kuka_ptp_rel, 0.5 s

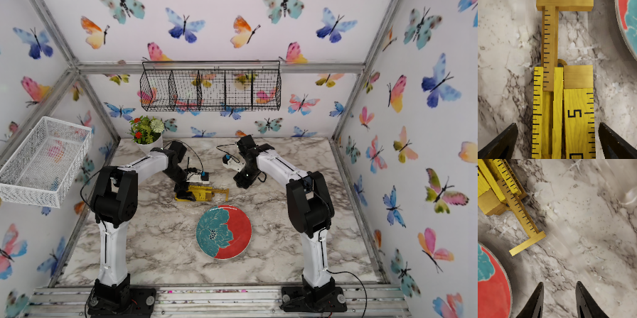R joints 26 119 96 -51 -9 -27, 405 -79 87, 17 28 -95, 81 -59 -3, 33. L joints -16 127 95 -51 25 76, 405 116 34, -2 -43 -90, -100 7 -1, 88. Camera -121 -63 884, 63 -1 -77, -1 -100 0

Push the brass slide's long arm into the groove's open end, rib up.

R: GRIP(33.7)
L: PTP_REL {A1 0.02, A2 -0.02, A3 -0.13, A4 -0.08, A5 0.02, A6 0.45}
L: GRIP(88.1)
